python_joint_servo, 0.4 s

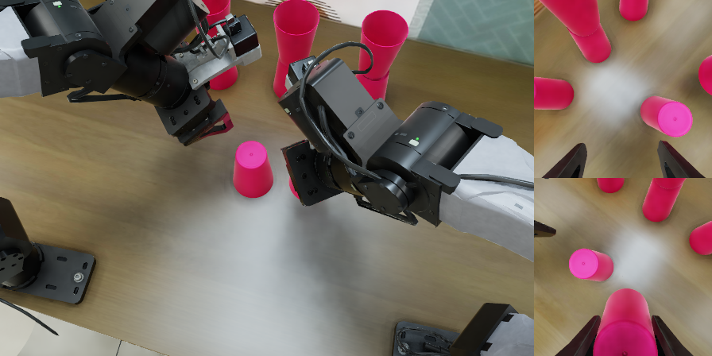R joints 59 72 55 -44 12 20, 182 -64 139, 41 30 -86, 58 -81 -1, 50. L joints -44 75 57 -41 3 6, 234 79 135, 33 -38 -86, -77 -64 -1, 65. Camera -96 -68 705, 39 9 -92, 21 -98 -1
right.servo_j([1.024, 1.257, 0.962, -0.771, 0.204, 0.355])
right.gripper.move(0.050)
left.servo_j([-0.774, 1.317, 0.993, -0.711, 0.055, 0.098])
left.gripper.move(0.065)

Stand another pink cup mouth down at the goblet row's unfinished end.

right.servo_j([0.824, 1.185, 0.972, -0.844, 0.226, 0.367])
right.gripper.move(0.048)
left.servo_j([-0.915, 1.384, 0.977, -0.650, 0.033, 0.036])
left.gripper.move(0.064)
